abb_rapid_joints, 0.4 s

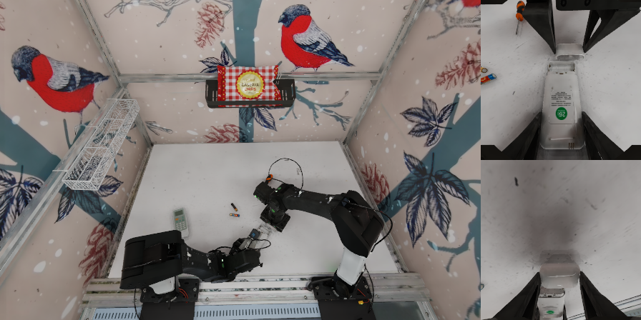R joints 44 106 67 -52 0 81, 231 -85 27, 0 0 -100, -61 -79 0, 54. L joints -78 91 24 20 -29 -28, 146 6 16, 59 -48 -65, -63 -78 -1, 54. Camera -117 55 875, 64 -1 -77, -1 -100 0
T_ROB_R: MoveAbsJ [43.9,105.5,67.0,-51.5,0.3,81.3], vmax, fine, tool0;
T_ROB_R: g_MoveTo 53.6;
T_ROB_L: MoveAbsJ [-78.3,91.2,23.9,19.5,-28.5,-28.0], vmax, fine, tool0;
T_ROB_L: g_MoveTo 54.4;

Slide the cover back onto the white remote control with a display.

T_ROB_R: MoveAbsJ [46.6,102.6,65.3,-48.7,-0.6,84.7], vmax, fine, tool0;
T_ROB_R: g_MoveTo 42.8;
T_ROB_L: g_MoveTo 39.8;
